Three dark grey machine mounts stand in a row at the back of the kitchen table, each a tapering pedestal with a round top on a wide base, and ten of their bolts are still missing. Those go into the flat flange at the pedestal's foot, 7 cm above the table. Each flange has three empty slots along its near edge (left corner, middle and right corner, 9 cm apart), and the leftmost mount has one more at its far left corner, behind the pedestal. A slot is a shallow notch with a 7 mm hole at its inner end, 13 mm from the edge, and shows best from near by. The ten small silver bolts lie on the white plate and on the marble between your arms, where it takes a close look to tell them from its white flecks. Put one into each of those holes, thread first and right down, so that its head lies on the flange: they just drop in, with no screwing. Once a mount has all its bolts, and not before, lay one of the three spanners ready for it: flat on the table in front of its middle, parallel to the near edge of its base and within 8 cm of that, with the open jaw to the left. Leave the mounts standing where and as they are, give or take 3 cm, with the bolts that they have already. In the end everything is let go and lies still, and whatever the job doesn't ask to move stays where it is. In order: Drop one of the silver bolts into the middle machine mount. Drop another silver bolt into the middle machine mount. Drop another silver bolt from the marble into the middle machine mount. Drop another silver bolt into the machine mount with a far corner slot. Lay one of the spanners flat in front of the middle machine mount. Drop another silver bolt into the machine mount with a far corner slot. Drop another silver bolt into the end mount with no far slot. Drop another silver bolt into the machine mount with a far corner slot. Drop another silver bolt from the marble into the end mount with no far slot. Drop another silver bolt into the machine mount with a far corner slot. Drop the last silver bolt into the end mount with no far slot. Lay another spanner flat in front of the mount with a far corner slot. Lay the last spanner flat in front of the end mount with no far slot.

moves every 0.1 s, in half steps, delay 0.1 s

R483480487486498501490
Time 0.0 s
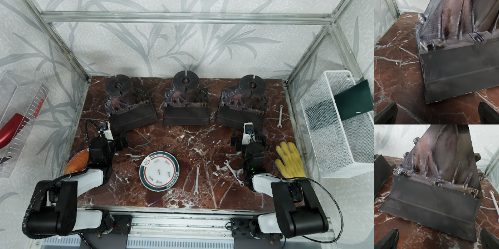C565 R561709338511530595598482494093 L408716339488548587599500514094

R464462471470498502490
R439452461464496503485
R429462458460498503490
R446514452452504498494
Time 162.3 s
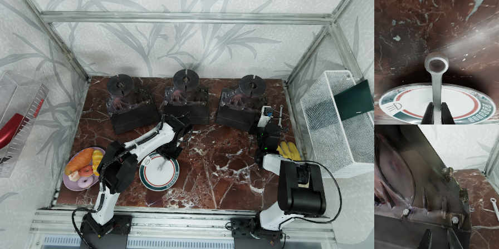C565 R578709355509537593599501490019 L469726311482596479583503444008

R535502483474500498500 L471462560511524481492
R535496489476502498500 L469464564513526481492
R531500488472502500500 L469466566513530481492
R537502489468502502500 L460468571513534481492
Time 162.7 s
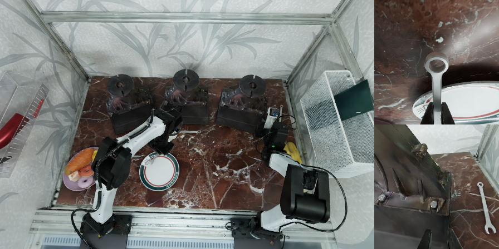C565 R585713352513550586599499486019 L460726317481596480576501435008

R541502487466504501504 L452470581513534481492
R543506483464504501500 L449474586515536483492
R533510482464504501500 L462476583517534483492
R535518485460504499500 L465482588517538483492
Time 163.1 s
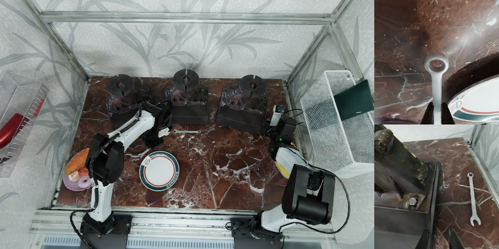C565 R594713351516561577598497482022 L448726324480596480567498425008

R537528487454504497500 L465490594517540483492
R531532486458504497500 L476494584515534483492
R537538489452506494500 L473506586515534485492
R541538491450508492500 L473514586513538485492
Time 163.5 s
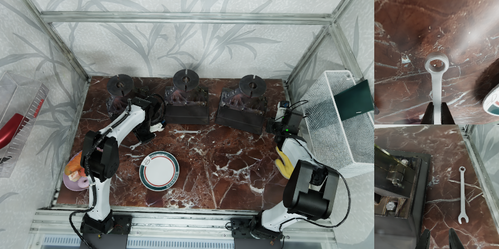C565 R599716352518573566598493481022 L439726332480596483555497416008

R548530508451510490500 L479518589515538485492
R547526510451512488500 L481520589517536485492
R541522511453512490500 L497514572517526487492
R535518511455512491500 L510508559519518487492
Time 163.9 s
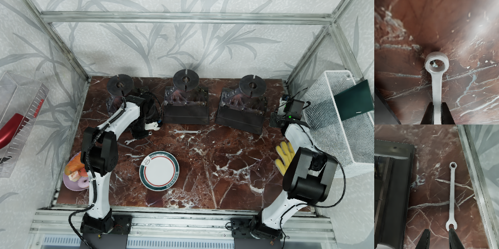C565 R607718359525582551596484478022 L433732338479596484541494409008

R529516508458512493500 L518502552519510487492
R524512504462514493500 L518506548519506487492
R516512499464514495505 L519508546517504487492
R510512501466514497505 L519508544517502487492
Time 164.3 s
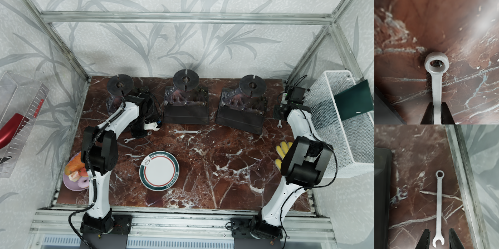C565 R613719365531587539594477474024 L433732339478596485537494407008

R506514498468514500500 L519510544517500487492
R502516494468514500500 L521512542517500487492
R497516482472510500500 L519512542517498487492
R496516478474508502500 L519510542517498487492
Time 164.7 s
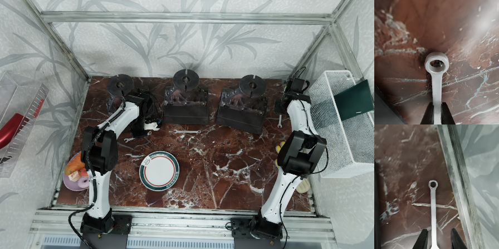C565 R616721370534589529592474471026 L433732339478597486536494407008

R494516477476508502500 L519510542517498487492
R495514486480506502500 L519510542517498487492
R497518484480506502500 L519510542517498487492
R496520478478506502500 L519510540517498489492
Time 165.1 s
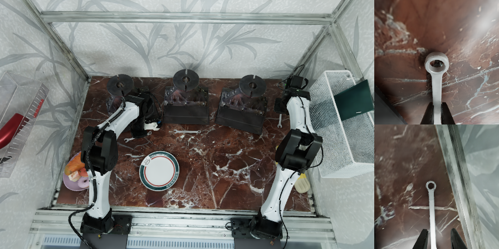C565 R617723370534591524592474471026 L433732339479597486536494407008

R498520480480506502500 L517508535515498489492
R498516478482504503500 L512504523511498493492
R496510476484504501500 L507500515506500494492
R496504476486504501500 L507500511
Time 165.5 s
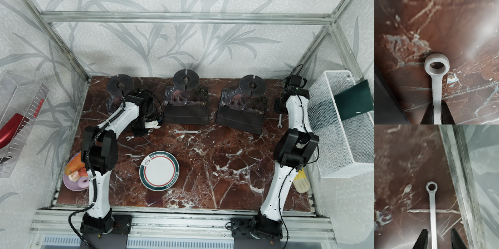C565 R617725370533593519592474471026 L434733343481598491536498407008

R496500480488502499500 L507500511
R497500482490502499500 L507500511
R497502482490502499500 L507500511
R497502484490502499500 L507500511
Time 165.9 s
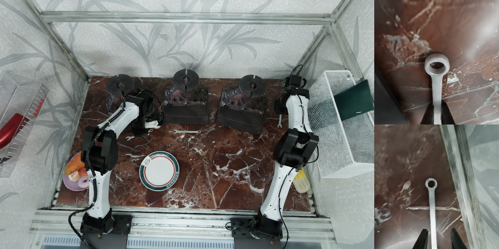C565 R617725369533593517592473471026 L434733343481598491536498407008

R497502490494502500500 L507500511
R496502494 L507500511
R496502496 L507500511
R496502500 L507500511
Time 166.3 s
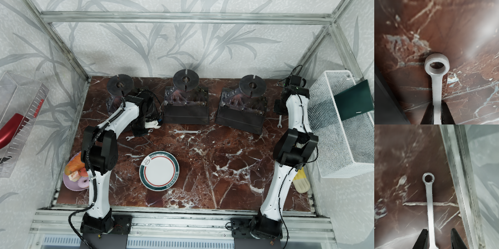C565 R617725367533593514591472470026 L434733343481598491536498407008

R496502500 L507500511
R496502502 L507500511
L507500511
L507500511
L507500511
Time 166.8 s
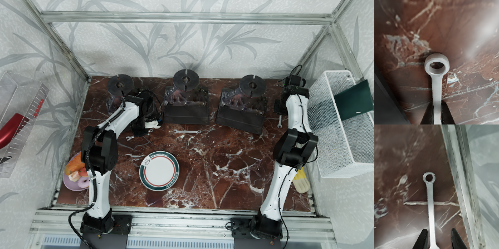C565 R617725367533593514591472471026 L434733343481598491536498407008

L507500511
L507500511
L507500511
L507500511
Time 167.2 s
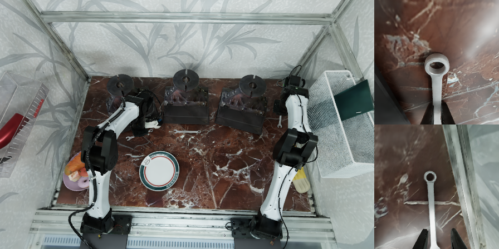C565 R617726367533593514591472471026 L434733343481598491536498407008

L507500511
R504504502500496500500 L507500511504498496514
R504512502500492500500 L507500511504498496513
R504522502500492500500 L507494511504500496517
R500500500500500500500 L500500500500500500506
R500500500500500500500
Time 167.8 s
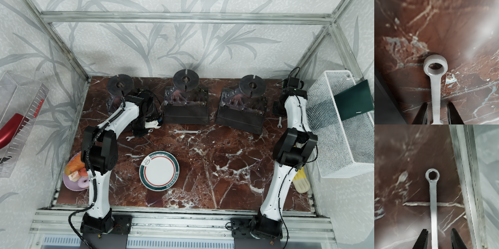C565 R616729366533594512592472473026 L434733343482598491536498407025

R502492502
R502494502
R500494502
R502494502 L500500500
R502494502
R500494502
R502494502
R502494502
R500494502
R502494502
R500494502
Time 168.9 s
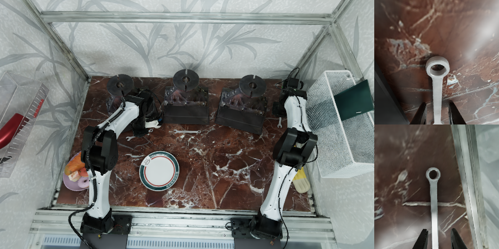C565 R616729366533594513592472472026 L435733343482598491536498407025

R500494502
hold
hold
hold
hold
R500500500
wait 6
R501496508502498500500 L500488500
R503490514506496502500 L500476500
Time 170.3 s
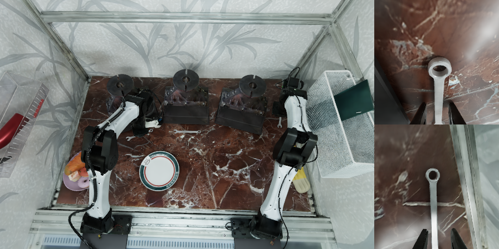C565 R616728367533594513592472472026 L435733343482598491536498407025

R503500514504496502500 L500464500
R502516506 L498456496
R500528502 L497450490
R498532500 L495452486
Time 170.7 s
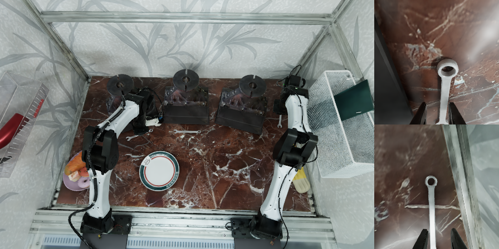C565 R617726368534593516592471473026 L435731345483598493536500407025

R498536500 L495450484
R498540500 L495454486
R498544498 L495460486
R498550496 L495464486
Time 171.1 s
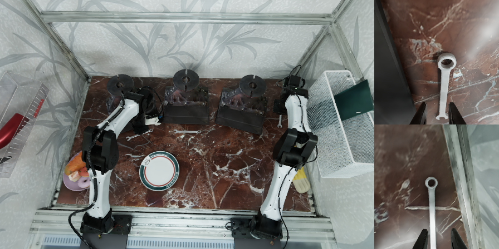C565 R617727369534593516592471473026 L435730345482598492536499407025

R498546496 L497466486
R498536500 L497466486
R498532500 L497466488
R498532498 L497468490
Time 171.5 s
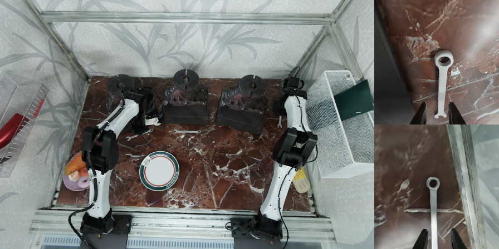C565 R617728369534593516592471473026 L435729344482598490536497407025

R498532496 L498468496
R498532496 L500472500
R498530496 L502476502506500496500
R498520496 L502488502
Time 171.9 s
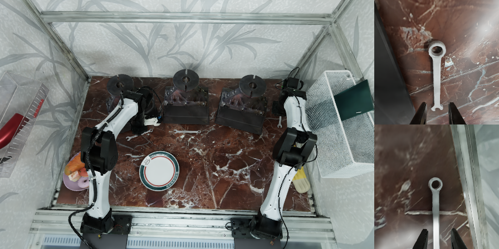C565 R616731369532593516592472474026 L434726343482598490536498407025

R500508498
R500504498 L500510498
R498504500 L500514498
R498504500 L500512498
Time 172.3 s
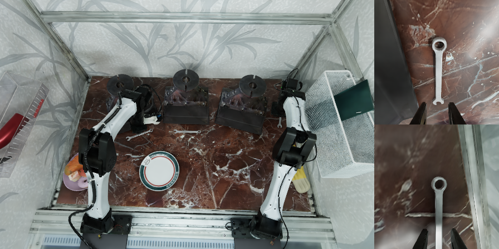C565 R616732369532593515593473474026 L434724343482598492536499407025

L500510500
R500504498 L500508500
L500506500
L500506500
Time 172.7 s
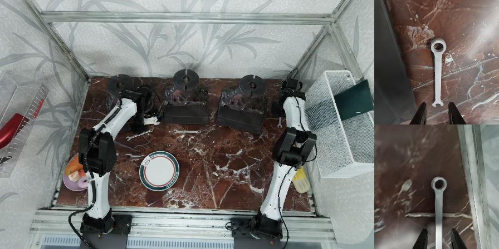C565 R616732369532593515593473474026 L435725343483598492536499407025

L500506500
R500504498 L498504500
R498504498 L498504500
L498504500
L498504498
L498504498
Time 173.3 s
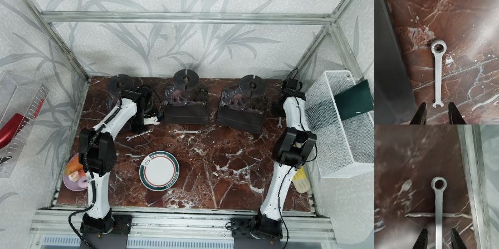C565 R616732369532593516593473474026 L435725343483598492536499407025

R500504498 L498504500
L498504500
L498504498
L500504498
R498504500
R498504500
R500506500500500500487
R502506500500500500487
R502506498500500500479
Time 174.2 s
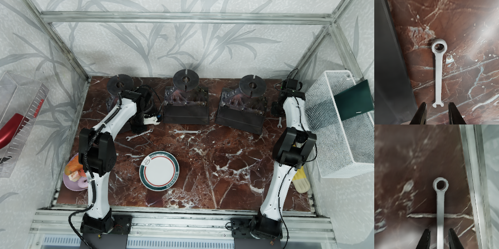C565 R616732369531594517593474474014 L435725343483598492537499407025

R502504496498500500486
R502502494498502500492
R502502494498502500492
R502502494498500500492
R502502494
R502502494
R502502494
R502502494
R502502494
R502502494
R502502494
R502502494
R502502494
R502502494
R502502494
R502502494
R502502494
R502480494 L500492496
R502458494 L501484492
R482446479497508508492 L501476488
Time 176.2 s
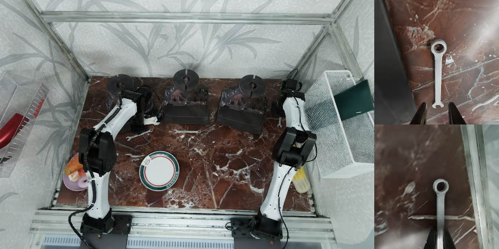C565 R616732369531594517593474474008 L435725343483598491537498407025

R461432463499516514492 L501468486
R464438469501516512492 L503468490
R453424454501518516492 L505460492
R444414450502520520492 L505454492
